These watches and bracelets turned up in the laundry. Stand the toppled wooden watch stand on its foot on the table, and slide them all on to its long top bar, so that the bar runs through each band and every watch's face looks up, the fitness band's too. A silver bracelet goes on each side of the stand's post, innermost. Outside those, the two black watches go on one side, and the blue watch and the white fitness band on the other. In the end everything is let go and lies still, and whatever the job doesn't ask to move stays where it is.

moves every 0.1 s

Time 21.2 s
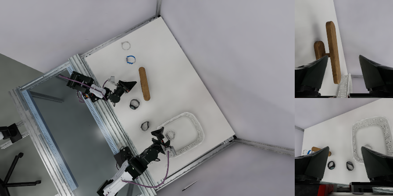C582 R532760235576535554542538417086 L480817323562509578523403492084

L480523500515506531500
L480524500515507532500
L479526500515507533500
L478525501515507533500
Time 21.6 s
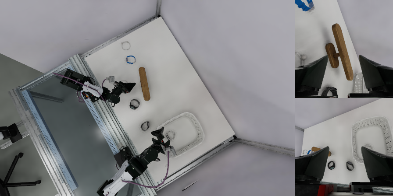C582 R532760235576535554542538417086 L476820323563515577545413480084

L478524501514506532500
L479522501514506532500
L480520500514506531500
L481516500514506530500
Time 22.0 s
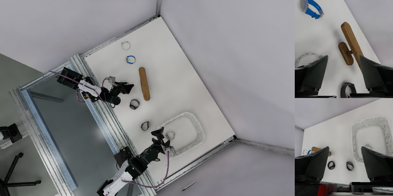C582 R532760235576535554542538417086 L470825323561522576565432467084

L481515500513506529500
L480514501513506529500
L480513501513506528500
L479512502513506528500
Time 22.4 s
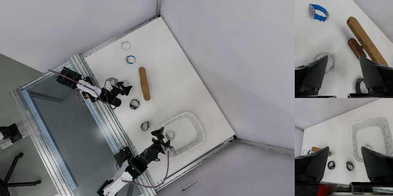C582 R532760235576535554542538417086 L466829323559528576577455456084

L480511502513505527500
L481510502512505526500
L484509502510504522500
L484509503509503520500
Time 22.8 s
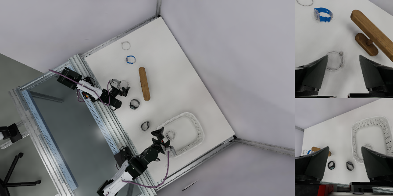C582 R532760235576535554542538417086 L463832322556532576583476449084

L485508503508502518500
L487507502508502517500
L488505502507502514500
L489504502506502513500
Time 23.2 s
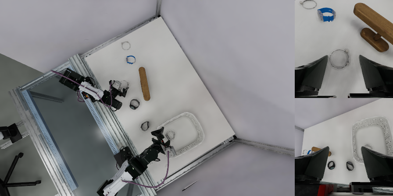C582 R532760235576535554542538417086 L460834322554534577584490446084

L489503502505502512500
L492502501504501509500
L494501501503501507500
L495500501502500505500
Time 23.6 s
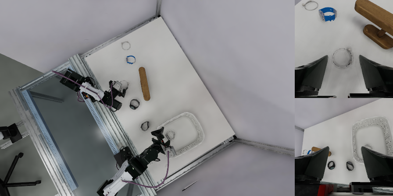C582 R532760235576535554542538417086 L459835322552535577583498445084

L497499501501500503500
L497498501
L497499501
L498499501
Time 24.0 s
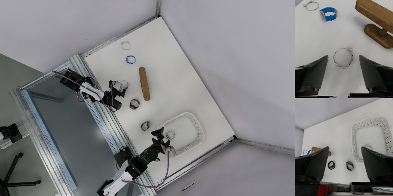C582 R532760235576535554542538417086 L458835323552536578583500445084

hold
hold
hold
hold
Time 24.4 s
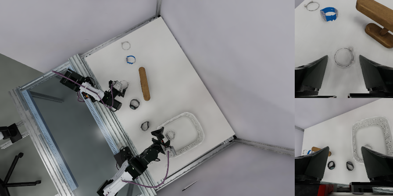C582 R532760235576535554542538417086 L458835323551536578583501445084

hold
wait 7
L500504499
L500507499
L500515500
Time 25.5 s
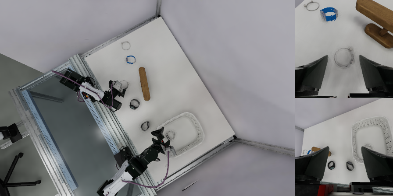C582 R532760235576535554542538417086 L458835323552536578583500445084

L501520501
L500520502
L498520504
L498517503
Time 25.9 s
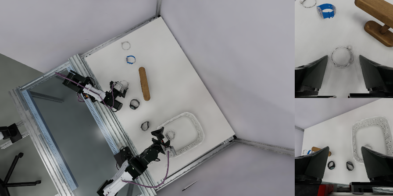C582 R532760235576535554542538417086 L459839322552536577583499444084

L498517504
L497517505
L496515506
L496515507
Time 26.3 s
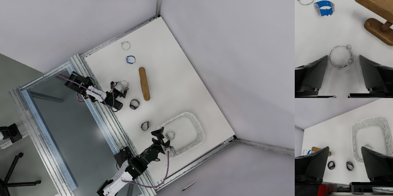C582 R532760235576535554542538417086 L460842322553536577583499444084

L496515507
L495513506
L495511505
L495508505
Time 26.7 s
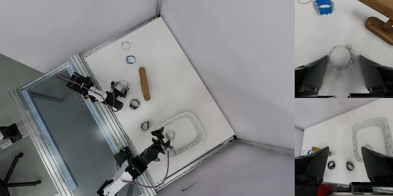C582 R532760235576535554542538417086 L460843322553536577583499444084

L494508505
L493508505
L493508506501499502470
L493508505501499502470
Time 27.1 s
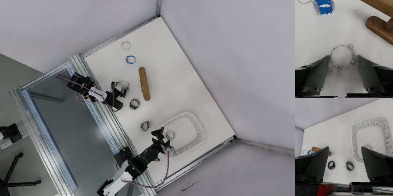C582 R532760235576535554542538417086 L460844323553535577583499444073

L495505504500499501477
L496505502499500501486
L496505501499500502486
L496505500499500502486
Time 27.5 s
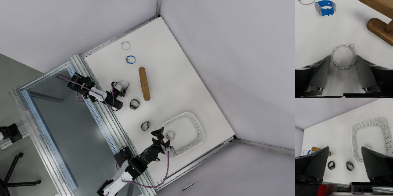C582 R532760235576535554542538417086 L460844324553533578583499444068

L497505499498501503490
L497505499498501503490
L497505500499501503490
L497504500
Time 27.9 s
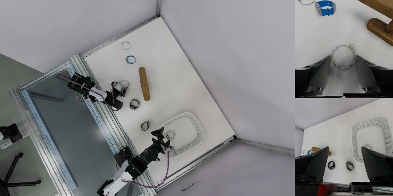C582 R532760235576535554542538417086 L460844324553533578583499444068

L497504500
L497504500499500503490
L497504500499500503490
L497504500499500503490
L498504499
L498504499
L497504499
L498504499
L498504499
L498498499
L498493499
L498481499
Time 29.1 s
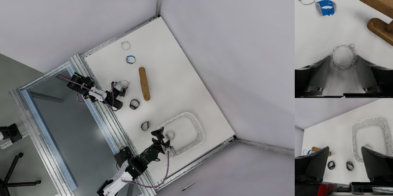C582 R532760235576535554542538417086 L459844324552534578583499444068

L499469499
L504457500497500500490
L510448503497498498490
L515440510493496498490
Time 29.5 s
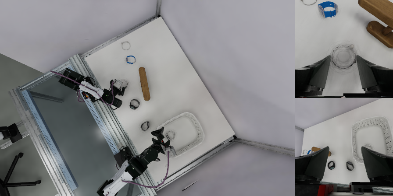C582 R532760235576535554542538417086 L458836324551542576584497445068

L517436515491495501490
L518436519487494503490
L519437520485495504490
L518446519484496505490
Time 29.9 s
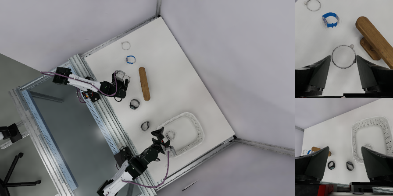C582 R532760235576535554542538417086 L465819331543554572589489456068

L516453519483496505490
L516461517482496505490
L517468517481496505490
L517474516480496504490
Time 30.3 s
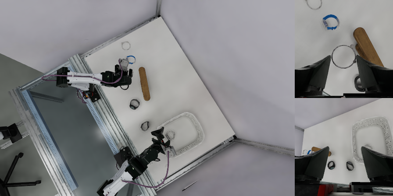C582 R532760235576535554542538417086 L470810338534571562593485467068

L517477516480496503490
L518479516480496502490
L520480516481496501490
L520482516481495501490
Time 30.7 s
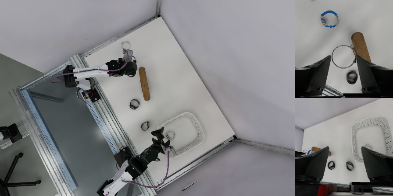C582 R532760235576535554542538417086 L475809345525585546596483479068

L520484516481495501490
L520487516481495500490
L520491517481494500490
L519497516481494500490
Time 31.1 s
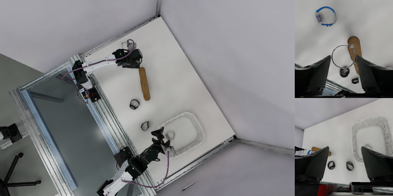C582 R532760235576535554542538417086 L481810352519594528598483491068

L520500517481493500490
L520508517481493500490
L521513517481492500490
L520518515483493500490
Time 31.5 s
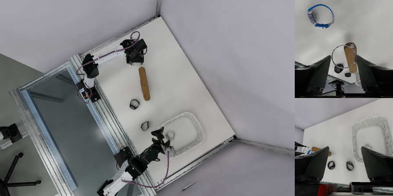C582 R532760235576535554542538417086 L486818358513599507599486503068

L518517513486493499490
L516513510489495498490
L514502507494496497490
L514499506497497497490
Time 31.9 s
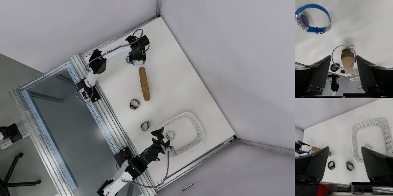C582 R532760235576535554542538417086 L488827361511599493599489511068

L513498504499498497490
L512499504500498497490
L510499505500498497490
L510498506501497497490
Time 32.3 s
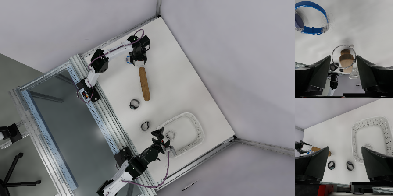C582 R532760235576535554542538417086 L489830360511599488599491512068

L510498507502497497490
L510496507503498497490
L510496505504499497490
L510497504504499497490
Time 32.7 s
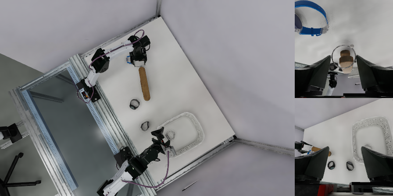C582 R532760235576535554542538417086 L490832360511598486599491514068

L510497504505499497490
L508497503504499497490
L507496503504499498490
L507495503504500498490
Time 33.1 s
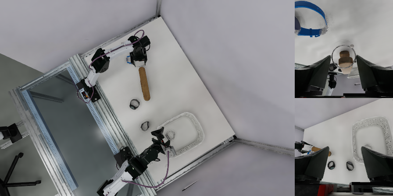C582 R532760235576535554542538417086 L490832360511598486598491515068

L508494503505500498490
L507494503505500498490
L507494504504500498490
L505494504504500498490
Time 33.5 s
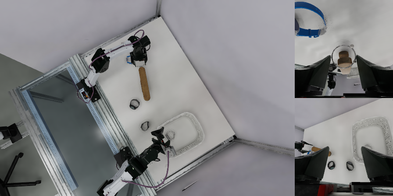C582 R532760235576535554542538417086 L491832360512598487598490515068

L504494503504500499490
L504494503503500499490
L503493502
L502494503
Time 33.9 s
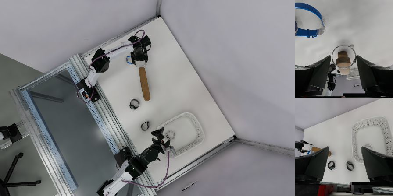C582 R532760235576535554542538417086 L492832361513599489598488515068

L499496501
L498498500
L498498500
L498498500
L498498500
L499498500
L499498499
L500498499
L500498500
L500498500
L500498500
L499498497
L498498495500500501490
L497499494499500502490
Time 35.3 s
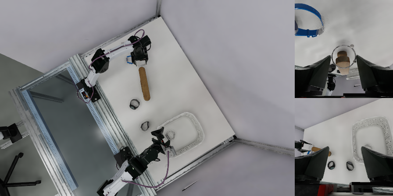C582 R532760235576535554542538417086 L492831361514599490598488515068

L495501492499499504490
L496503489499500505490
L497503488499500505490
L499503485499500504490
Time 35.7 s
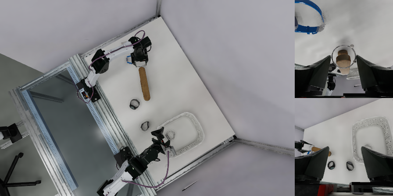C582 R532760235576535554542538417086 L492830359512599490598490515068

L500502484499500505490
L500502482499499505490
L499502481499499505490
L500502482499499505490
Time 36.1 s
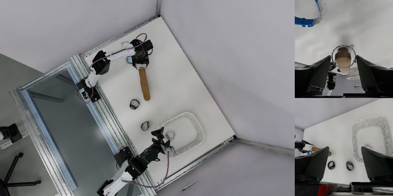C582 R532760235576535554542538417086 L493830354509599489599493514068

L500502482499499505490
L499502482499499505490
L499502482499499505490
L499502482499499505490
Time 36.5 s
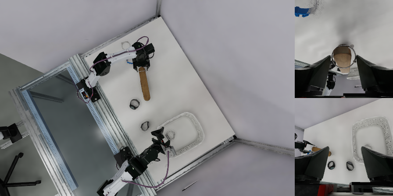C582 R532760235576535554542538417086 L494830349506599488599495514068

L499502482499499505490
L499502482499499505490
L500502482500499504490
L500502482500499504490
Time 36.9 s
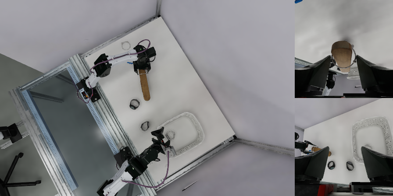C582 R532760235576535554542538417086 L495830343504599488599498514068

L500502482500499504490
L499502482499499504490
L498502482499499505490
L498502483499499504490
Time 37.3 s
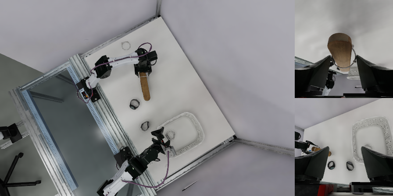C582 R532760235576535554542538417086 L496830338502599488599499513068

L498502483500499504490
L498502487500499504490
L497502489500499504490
L497502490500499504490
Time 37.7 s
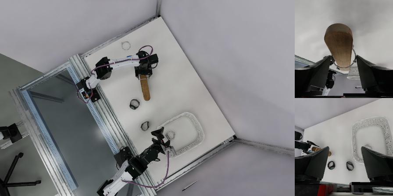C582 R532760235576535554542538417086 L497830334501599487599501513068

L497502491500499503490
L498502491500499503490
L498502491500499503490
L498502491500499503490
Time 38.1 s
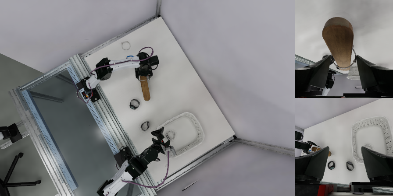C582 R532760235576535554542538417086 L497830332500599488599501514068

L497503493500499503490
L496502495
L496502497
L496503498
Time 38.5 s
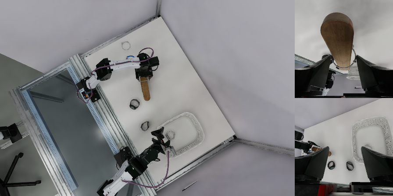C582 R532760235576535554542538417086 L498830331500599488599501514068

L496502498
L496502499
L496502499
L497502499
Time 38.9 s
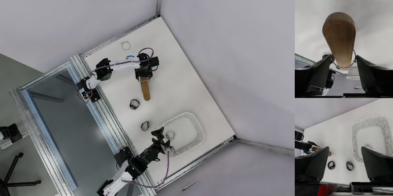C582 R532760235576535554542538417086 L497830331499599488599503515068

L498502499
L499502499
L499502500
L500502500
L500502500
L500502500
L499502500
hold
L500502500
L500502500
L500502500
R498504504499498499500 L500502500500500500517
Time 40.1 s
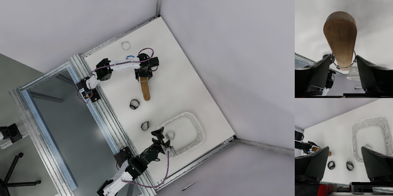C582 R532760235576535554542538417086 L497830331498599488599503514069

R496507509499495499500 L500502500500500500517
R492516519497489497500 L500496500500500500515
R489524529496484496500 L500491500
R490520525497486496500 L500491500
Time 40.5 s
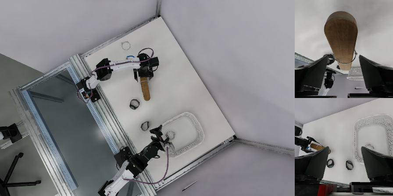C582 R529766239571537559548535420086 L496830330498599488599504514084

R490518528497484495500 L501479501
R490517531498482493500 L502468501
R491516530498484494500 L502468501
R489522533497482494500 L500469500
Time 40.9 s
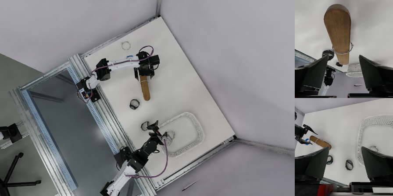C582 R526772247563537568561531427086 L498822331501599489599501514084

R488521535497481493500 L496474498499500503500
R490517530498483493500 L495479498499500503500
R488520532497481493500 L495488500500502503500
R488521534497480493500 L493498501500503503500
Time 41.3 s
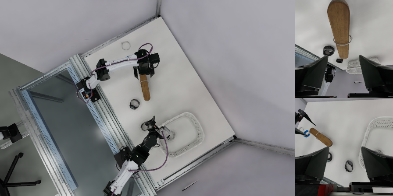C582 R522779255553538576573526436086 L498814331502599489599500515084

R489518530498482494500 L495501502501503503500
R487522533497481494500 L495500507504508499500
R486522533498480493500 L494499512507512495500
R487518530499482494500 L494498512507512495500
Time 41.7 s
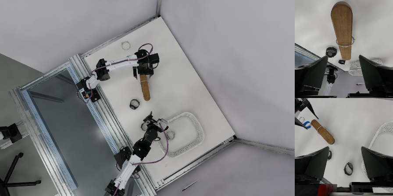C582 R519786264541540582583520448086 L496816332499600491599502510084

R485522531498481494500 L494495515510515491500
R485522533498480494500 L497489519512517487500
R486518529499482494500 L498489518511516487500
R485522531498481494500 L499490521512516486500
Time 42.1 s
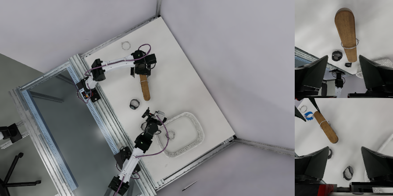C582 R515793272529542586591516462086 L492815334504600498600496497084

R484523531498480493500 L500493524513517486500
R486518528499482494500 L500496522511515488500
R484520530498480494500 L501495524512516487500
R484518532499479494500 L503495525514518485500
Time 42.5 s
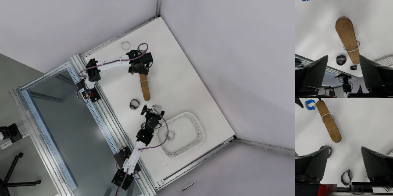C582 R512802279516547587596512476086 L490815338511599504598490483084

R486511530501481494500 L502496522512516487500
R485510534501480493500 L503495523513517486500
R485507536502479493500 L505494525514517485500
R488502534503481493500 L504497523513515487500
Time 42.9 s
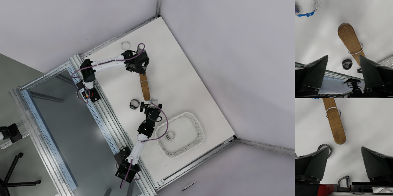C582 R508810287503550586599508492086 L487816341520598510594484469084

R486507535502480494500 L503497525514517486500
R484512534501479494500 L505496527516519484500
R487506528502482495500 L506496523514515486500
R487504523502485495500 L506495525515517485500
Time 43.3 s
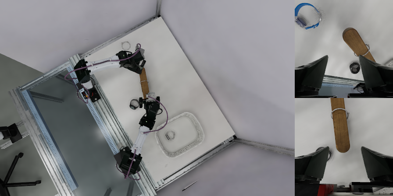C582 R504816295491553585600505507086 L484817345529595515587481455084

R489501517502487496500 L509494527516518483500
R492495515503490497500 L504499529517521482500
R494495512503492498500 L504497530517523481500
R494496506502495499500 L507495529518524480500
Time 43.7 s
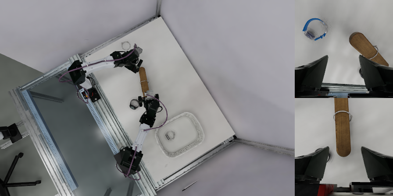C582 R503817298487552584599502514086 L480820351537591520579480443084

R495496504502496500500 L510494528519526479500
R495496504501496500500 L511495527519526479500
R495496504501496500500 L511495527519526478500
R496496504501497500500 L511495527520527478500
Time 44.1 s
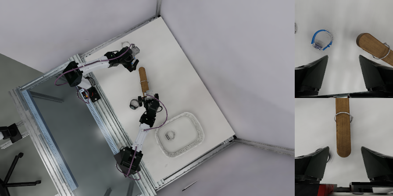C582 R503816299486551585599501516086 L476825357553582521563479425084

R497498502 L511495527520527478500
R498501500 L511494526521528478500
R499502499 L512494526522528477500
L511495525522528477500
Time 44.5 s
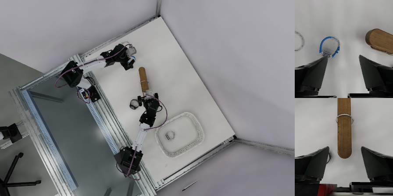C582 R502816300484551585598501517086 L473830363566573518544482412084

L511494523521527478500
L513490519519523480500
L514492516517520483500
L512496511515518485500
